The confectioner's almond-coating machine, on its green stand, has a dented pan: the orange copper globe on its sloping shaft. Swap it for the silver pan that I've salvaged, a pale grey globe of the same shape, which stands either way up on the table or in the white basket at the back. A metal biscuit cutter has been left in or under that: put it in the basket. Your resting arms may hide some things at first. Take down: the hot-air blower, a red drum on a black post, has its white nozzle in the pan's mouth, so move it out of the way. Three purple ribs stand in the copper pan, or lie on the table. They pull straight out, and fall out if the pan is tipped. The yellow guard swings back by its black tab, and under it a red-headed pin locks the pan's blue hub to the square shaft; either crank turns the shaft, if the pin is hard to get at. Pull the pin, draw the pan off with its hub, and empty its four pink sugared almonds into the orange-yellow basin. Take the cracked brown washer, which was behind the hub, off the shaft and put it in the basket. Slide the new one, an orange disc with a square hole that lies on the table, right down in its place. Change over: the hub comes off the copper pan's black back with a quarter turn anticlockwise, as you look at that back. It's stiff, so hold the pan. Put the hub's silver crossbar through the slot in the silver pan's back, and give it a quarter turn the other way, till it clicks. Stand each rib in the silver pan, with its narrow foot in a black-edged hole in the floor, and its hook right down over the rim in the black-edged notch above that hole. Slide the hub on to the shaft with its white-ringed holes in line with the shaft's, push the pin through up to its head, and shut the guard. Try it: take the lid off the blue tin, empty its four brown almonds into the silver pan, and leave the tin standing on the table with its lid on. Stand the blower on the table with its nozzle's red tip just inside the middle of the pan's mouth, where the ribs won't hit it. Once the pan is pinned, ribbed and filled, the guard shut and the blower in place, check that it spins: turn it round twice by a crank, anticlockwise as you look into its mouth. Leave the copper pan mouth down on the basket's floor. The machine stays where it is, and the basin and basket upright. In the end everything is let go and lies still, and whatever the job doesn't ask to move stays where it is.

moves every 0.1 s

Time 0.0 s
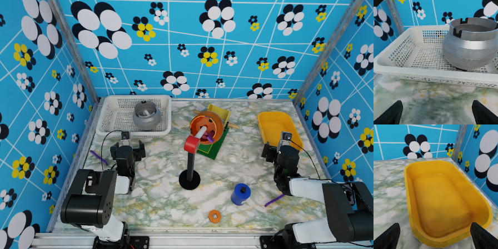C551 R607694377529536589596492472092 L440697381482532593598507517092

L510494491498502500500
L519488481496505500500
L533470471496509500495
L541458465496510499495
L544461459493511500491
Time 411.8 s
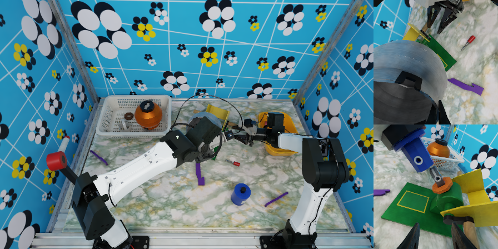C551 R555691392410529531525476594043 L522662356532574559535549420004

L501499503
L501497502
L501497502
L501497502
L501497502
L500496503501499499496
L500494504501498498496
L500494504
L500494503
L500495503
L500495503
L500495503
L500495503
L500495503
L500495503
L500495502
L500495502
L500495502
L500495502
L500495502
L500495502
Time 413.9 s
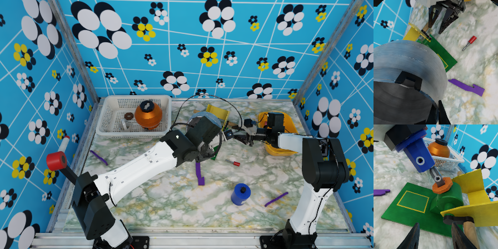C551 R555691392410529531525476594042 L521662356532574559536549420004

L501495502
L501495501
L501496501
L501495501
L501495501
L501495501
L501495501
L501495501
L501496501
L500498501
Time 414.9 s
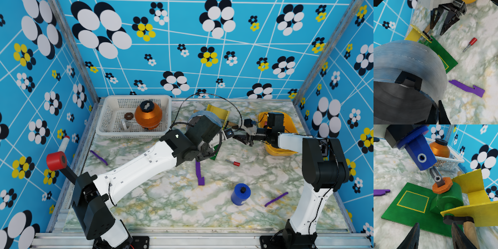C551 R555691392410529531525476594042 L522660357533573560537549421004

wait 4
L499502502
L499503503
L500504504
L501505504
L502506504
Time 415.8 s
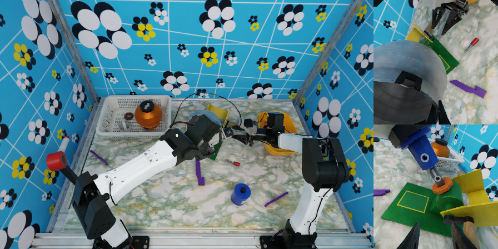C551 R555691392410529531525476594042 L521661358532573560538549421004

L502506503
L502506503
L502507503
L503508503
L503508502
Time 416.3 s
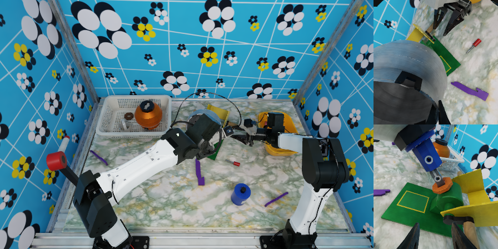C551 R555691392410529531525476594042 L522661359532572561539549422004

L503509502
L503510502
L503511503
L504511504
L500500500500500500496
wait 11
L497498493500501501496
L495496486499502502496
L493493482
L491490479
L489486476
L488482475501501501496
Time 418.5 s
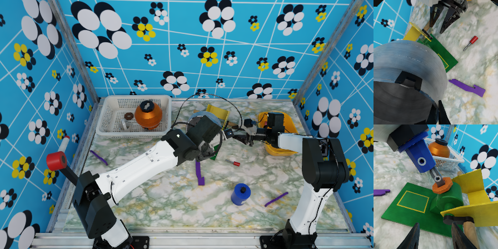C551 R555691392410529531525476594042 L521661356531574559537548420004

L488482480
L489485486
L492492493501500500496
L495499498
L497501500
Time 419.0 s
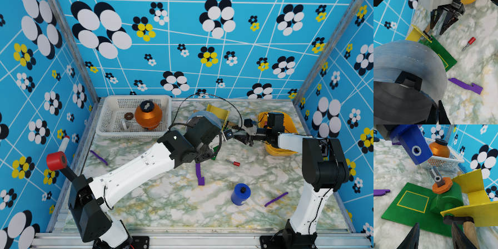C551 R555691392410529531525476594042 L521659354532573561537549421004

L499503500
L500505502
L501507503
L501508502
L502511502
L502513502
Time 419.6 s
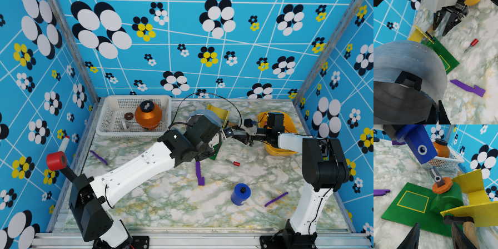C551 R555691392410529531525476594042 L521658356533572562538550422004

L502513501
L501512499499502501496
L500511496499503502496
L500511495498503502496
L499509495498503502496
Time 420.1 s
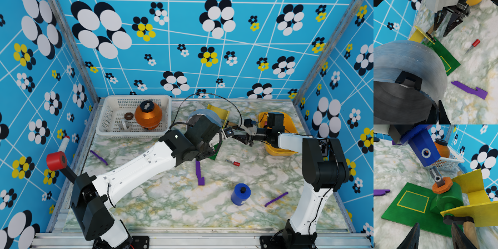C551 R555691392410529531525476594042 L522659357533571562538550422004

L499509495498502501496
L500509495498502501496
L499507496499501501496
L499505497499500500496
L499506497
L499506496
L498506496
L498506496
L498506496
L498506496
L498506496
L498506496
L498506496
L498504497
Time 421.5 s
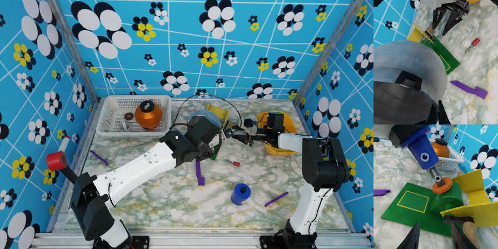C551 R555691392410529531525476594042 L521661357532572562538550422004

L499500497
L500497498
L500497498
L500497498
L500497498
L500497498
L500497498
L500497498
L500497498
L500497498
L500497498
L500497499
L500497499
L500497499
L500497498
L500497499
L500497499
L499497499
L500497499
L500497499
L500497499
L501498500
L502499501
L503500502
L504501503
L504502504
L504504504
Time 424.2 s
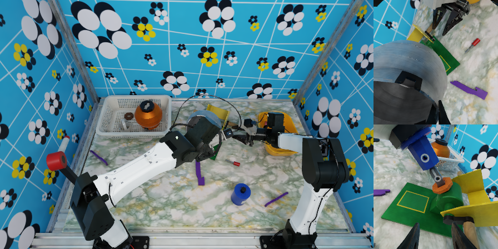C551 R555691392410529531525476594042 L522661358532571562538550422004

L504505504
L504507505
L504509506
L504511506
L504512507
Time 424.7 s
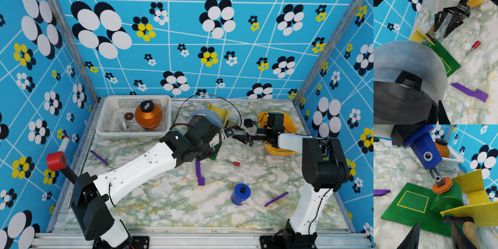C551 R555691392410529531525476594042 L522660358534570563539550423004

L504514507
L504516507498501502496
L504517507498501503496
L504518508498501503496
L505519508498501503496
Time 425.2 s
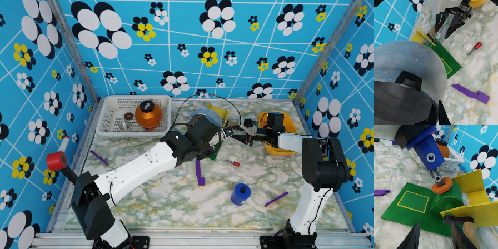C551 R555691392410529531525476594042 L522661359534570563540550423004

L505518507498501503496
L500500500500500500496
hold
hold
hold
hold
L500500500
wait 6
L497497492499501501496
L494493485499503501496
L492487482499503501496
L490481481
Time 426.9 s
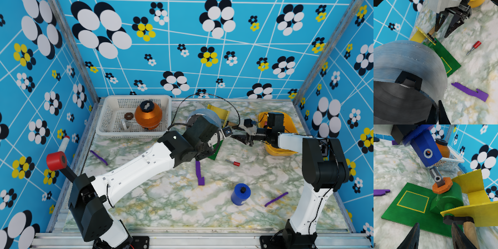C551 R555691392410529531525476594042 L521659357534570563540550423004

L491483480
L491486481
L494489486
L495491492
L498499499499501500496
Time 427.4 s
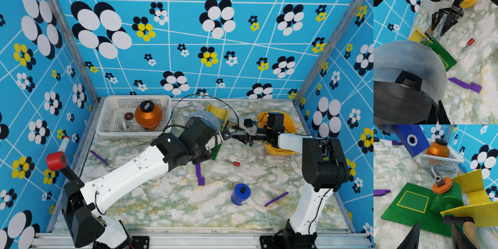C551 R555691392410529531525476594042 L519656352535571561538549422004

L500505503
L501505503
L503507504
L503509506
L504510508
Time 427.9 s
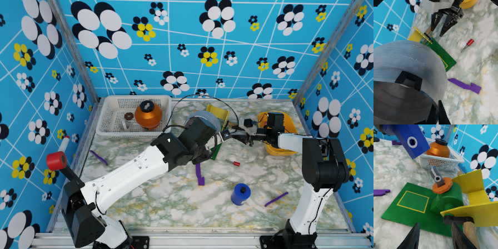C551 R555691392410529531525476594042 L519657353536571561538549421004

L505512509
L505511508
L506513508
L507516509499501503496
L506516508499501503496
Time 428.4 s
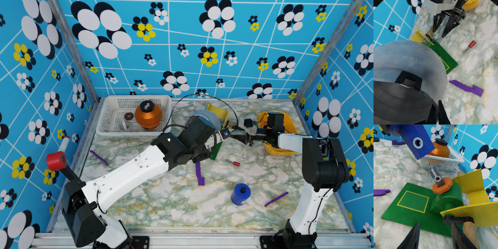C551 R555691392410529531525476594042 L520657354536570562538549422004

L505515506498501503496
L504512505499501502496
L503511504
L503511504
L503510504
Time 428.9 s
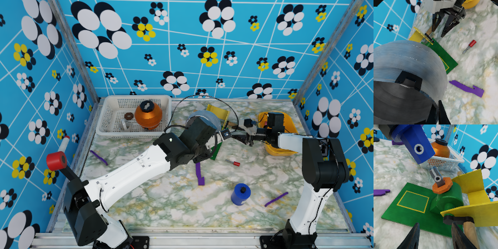C551 R555691392410529531525476594042 L520659355536570561538549422004

L503509504
L503508506499500502496
L502508507499498501496
L502508507
L503508507
L503508506
L503507506
L503507506
L503507506
L503507506
L503507506
L503507506
L502506506
L501502504
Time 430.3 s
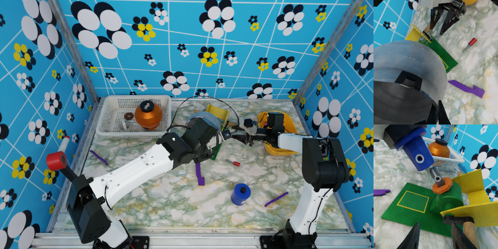C551 R555691392410529531525476594042 L521662356534572560538548421004

L500497503
L500496502
L500496502
L500496502
L500496502
L499496502
L500496501
L500496501
L500496501
L500496501
L500496501
L500496501
L500496501
L500496501
L500497501
L500497501
L500497501
L500497501
L500497501
L500497501
L500498501
hold
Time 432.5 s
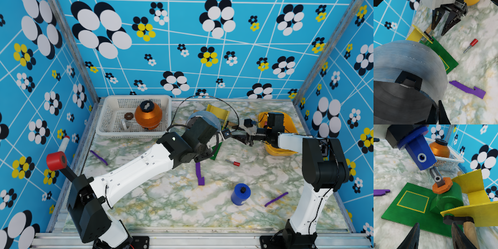C551 R555691392410529531525476594042 L521661357534571561539549422004

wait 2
L500499501
L500499502
L501500503
L502502504
L503504505
L503506505
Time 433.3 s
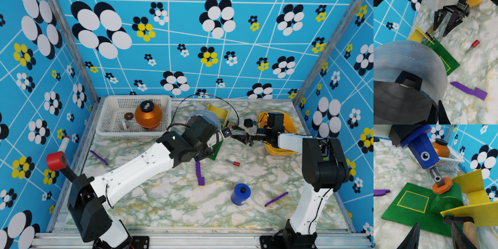C551 R555691392410529531525476594042 L521661358534571562540549422004

L503506504
L503506504
L503506503
L503506503
L503507503
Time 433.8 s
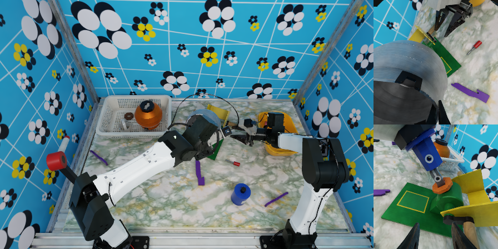C551 R555691392410529531525476594042 L521661359534570562540549423004

L503508503
L504509503
L504510503
L504511504
L505512505
L505513506
L505514507
L500500500500500500496
hold
hold
hold
hold
hold
L500500500
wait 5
L499491494501501500496
L498483487502502500496
L496480483
L492481480501502502496
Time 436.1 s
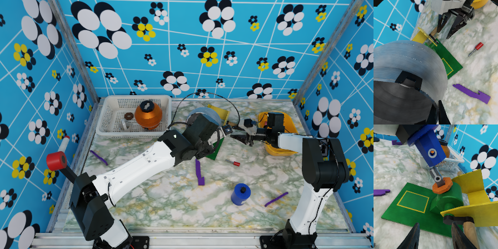C551 R555691392410529531525476594042 L521659359534569564541550424004

L490482476500502502496
L489482475500502502496
L489486480
L491490485
L494501492499501502496
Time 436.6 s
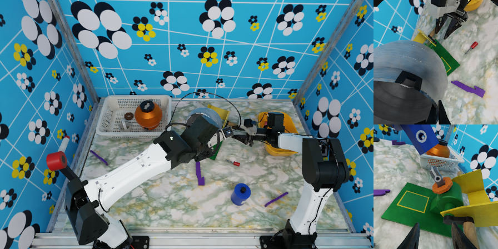C551 R555691392410529531525476594042 L520655355535569563539551423004

L496507496498501502496
L496508496498501502496
L498510497498501502496
L500512498498502502496
L501515500498502502496
L501517502498502502496
L502517501498502502496
L503520500497502503496
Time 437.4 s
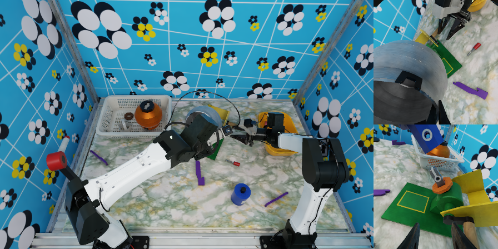C551 R555691392410529531525476594042 L520655356535568565540551424004

L504522500497503503496
L503521499497503503496
L502519498497503503496
L501516496497503503496
L501515495497503503496
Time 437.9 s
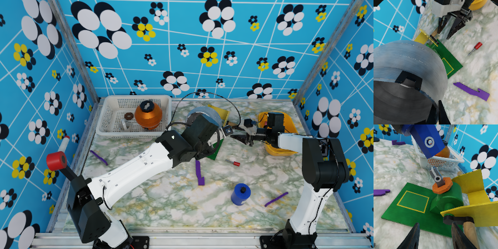C551 R555691392410529531525476594042 L521656358534568565540552424004

L501515495497503502496
L501515495497503502496
L501515495497503503496
L501517496496502502496
L500517497496500502496
L500517497496500502496
L500517496496500502496
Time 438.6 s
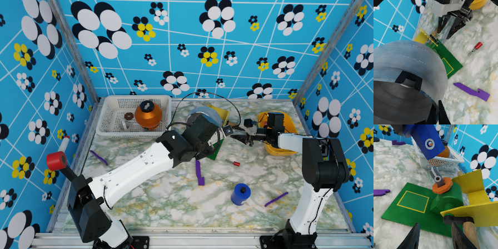C551 R555691392410529531525476594042 L521657358534569564540552424004

L500516496497501502496
L500515496497501502496
L500515496497501502496
L500515496497501502496
L500515496497501502496
L499515496497501502496
L499515496497501502496
L499515495497501503496
L499515495497501503496
L499515495497501503496
L499515495497501503496
L499515495497501503496
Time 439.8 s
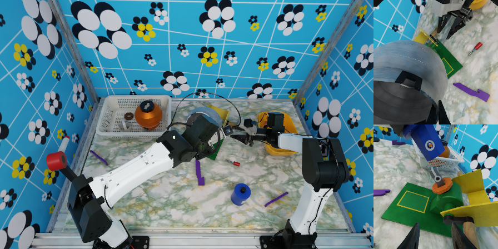C551 R555691392410529531525476594042 L521658358534569564540551424004

L499514496497501502496
L500510497497501501496
L501505498
L502502498
L502502498
L502502498
